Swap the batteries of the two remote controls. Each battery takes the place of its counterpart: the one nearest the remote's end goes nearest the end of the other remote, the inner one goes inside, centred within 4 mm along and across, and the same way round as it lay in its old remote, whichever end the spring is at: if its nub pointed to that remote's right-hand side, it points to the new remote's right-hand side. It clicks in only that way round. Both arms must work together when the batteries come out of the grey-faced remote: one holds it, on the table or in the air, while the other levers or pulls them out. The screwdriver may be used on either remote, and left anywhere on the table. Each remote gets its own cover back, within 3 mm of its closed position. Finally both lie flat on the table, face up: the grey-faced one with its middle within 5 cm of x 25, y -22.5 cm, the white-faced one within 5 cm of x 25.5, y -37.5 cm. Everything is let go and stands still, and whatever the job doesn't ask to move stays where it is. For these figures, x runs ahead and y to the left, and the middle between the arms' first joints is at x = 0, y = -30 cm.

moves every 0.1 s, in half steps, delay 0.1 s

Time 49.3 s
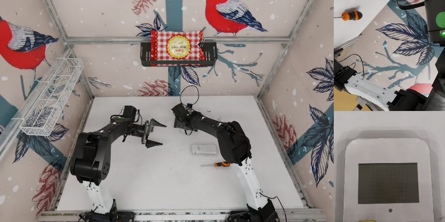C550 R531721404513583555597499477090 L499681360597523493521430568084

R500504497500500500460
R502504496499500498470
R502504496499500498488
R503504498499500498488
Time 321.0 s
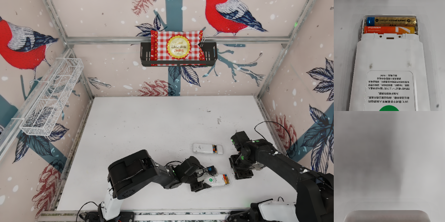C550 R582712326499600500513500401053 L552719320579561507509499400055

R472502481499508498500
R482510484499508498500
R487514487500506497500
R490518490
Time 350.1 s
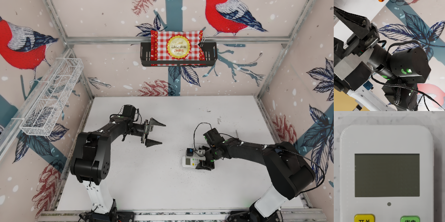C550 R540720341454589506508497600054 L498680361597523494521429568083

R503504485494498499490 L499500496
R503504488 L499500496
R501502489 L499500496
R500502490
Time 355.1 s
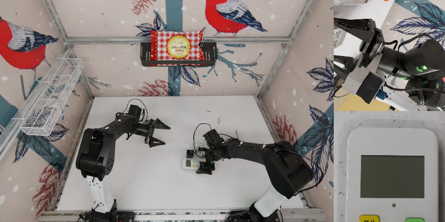C550 R540721339455589502506501600078 L503683360596526488528415544083

R517420505 L515510506526510500500
R519414508498512501500 L516510508532512502500
R525418506490522500500 L521514507540516502500
R526434507483536498500 L525518506548520503500
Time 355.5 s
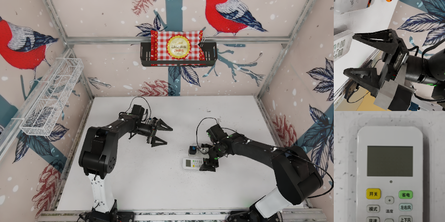C550 R543712340456590501508502600078 L506685361595528486531410530083

R523448510482546496500 L528522503552522502500
R518468506479552496500 L525524503552522502500
R520476509478556495500 L525522506555522502500
R519478518481560495500 L526522507555522502500
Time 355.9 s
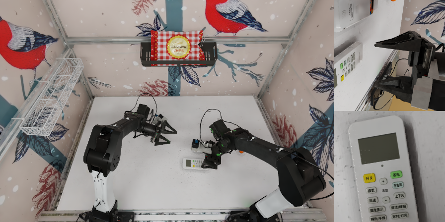C550 R547707340459591499529513595078 L511689361592533482534406501083

R519478524482562494500 L527520509558522502500
R519480524482562494500 L527522509558522502500
R519482524482562494500 L527522512560524501500
R519484524482562494500 L527522514560524501500
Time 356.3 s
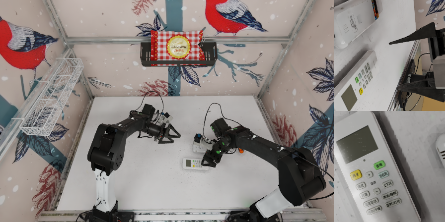C550 R549706342463593501553521582078 L515692361590539480534410474083

R519486524482562494500 L528520516560524501500
R519484524482562494500 L527520514560522501500
R519484524482562494500 L530520515561522500500
R519484524485562494500 L528520516561522500500
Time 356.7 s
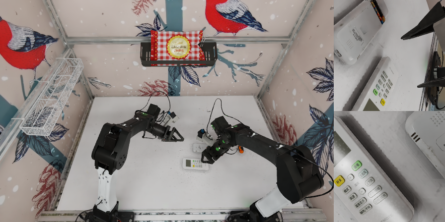C550 R551707344466594501571525565078 L519695361587545480531418451083

R520484522485564494500 L529522518562522502500
R520484522485564494500 L528522519562522502500
R520484525487564493500 L529522520562524502500
R520484525487564493500 L529520520561524500500
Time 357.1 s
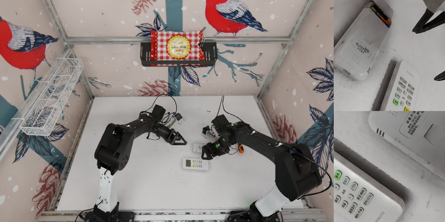C550 R553707346470595501587527541078 L523699362585550482524434429083

R520484522487564493500 L530520522561524500500
R521484524487564493500 L530518522563522499500
R521484524488564492500 L533516522563522499500
R521484524489564493500 L533516522563522499500
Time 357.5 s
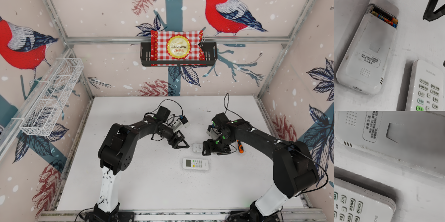C550 R556707349474597500596525509078 L528702363582556486513458410083

R520484522491564492500 L531522519561522500500
R520484522491564492500 L528526519561522500500
R521484524491564492500 L528526519562522502500
R521484524491564492500 L517522515547516501500
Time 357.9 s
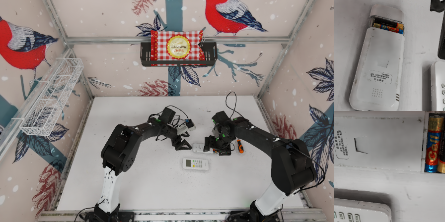C550 R558707351478598501596522485078 L532704364581558491503481402083

R524484524493564491500 L510514513530510499500
R523484523493564491500 L502510512517504499500
R525486521493566491500 L499508508510500500500
R525486521493566491500 L499508506507500499500
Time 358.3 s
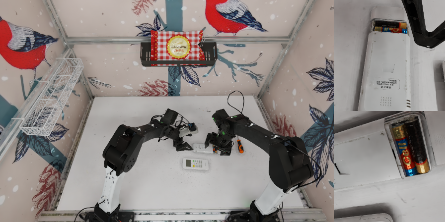C550 R560707354482598500587516454078 L534706365580560494497495400083

R525486521494566489500 L499508506
R525484521495564491500 L499506506
R525484521497564490500 L499506506
R525484521497566490500 L499506506
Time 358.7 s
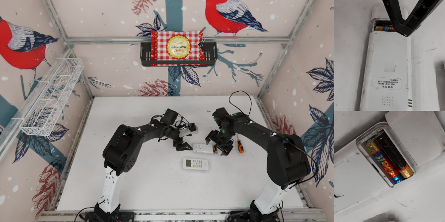C550 R562707355485599500574511433078 L534706365580560495497495400083

R525484521496566488500 L499506506
R526484520496566488500 L499506506
R528484519496566488500 L500506503
R529484518497566487500 L498506501
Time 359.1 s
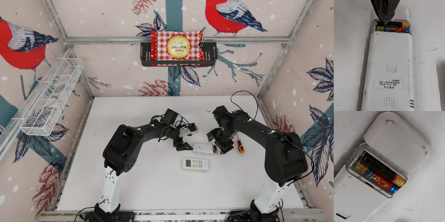C550 R564707358489599500549505413078 L534706365580559495497497400083

R529486518497566487500
R528486516498566488500
R528486516498564488500
R524484511500550490500
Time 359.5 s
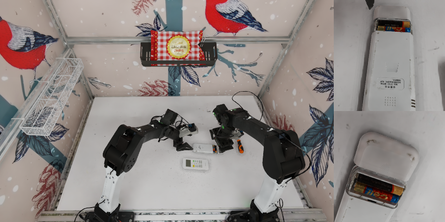C550 R567707360493600499523501403078 L534707365580559496497497400083

R523484513500548487500
R526484513500552487500
R524486511501544489500
R521486507501532492500
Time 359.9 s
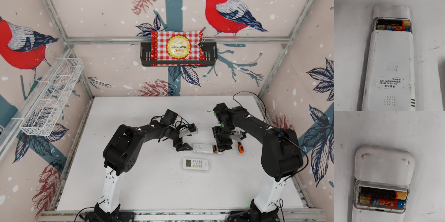C550 R568707362496600499503499400078 L534707365580559496497497400083

R518486504501520492500
R515486503502512493500
R514484504502510493500
R514484504502508493500
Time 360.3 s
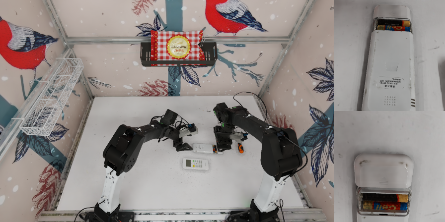C550 R569707362497600498498498400078 L534707365580559496497497400083

R512484503502508493500
R514486502502506493500
R514486502502506493500
R514486502502506493500
R512486503503506495500
R512486503503506495500
R512486503503506495500
R512486503503506495500
R512486503503506495500
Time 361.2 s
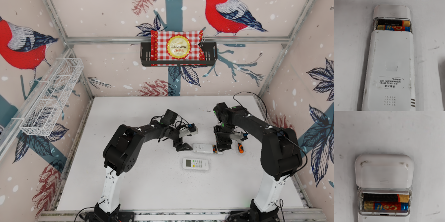C550 R569707362497600499497499400078 L534707365580559496497497400083

R511486501502506496500
R508486501
R506486501
R503488500
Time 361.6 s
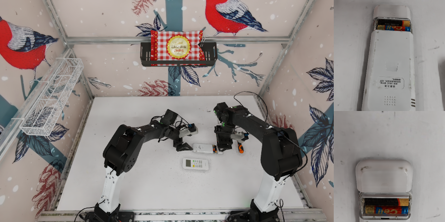C550 R570707362499600498495498400078 L534707365580559496497497400083

R501488502
R501488502
R501488502
R502488503
R502488503
R502488503
R501490502
R500490503 L517520499500502500500
R500490503 L532538498500504500500
R500490503 L533542500
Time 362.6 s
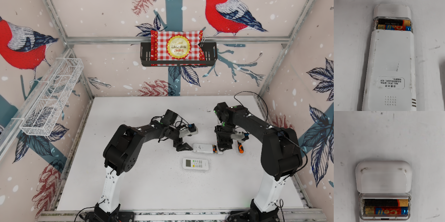C550 R571706362499600498494498400078 L535709365580560495497497400083

R501490502 L536532500502504499494
R500492500 L536512507505504496494
R500492500 L534502514506502495500
R500492500 L531500516506502495500
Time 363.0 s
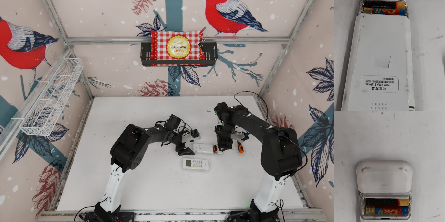C550 R571706363499600498494498400078 L538717363579561492494495400078

R500492500 L526496513505500496500
R500492500 L523494513503500495494
R500492500 L523494513503500495494
R500492500 L526494513503500495500
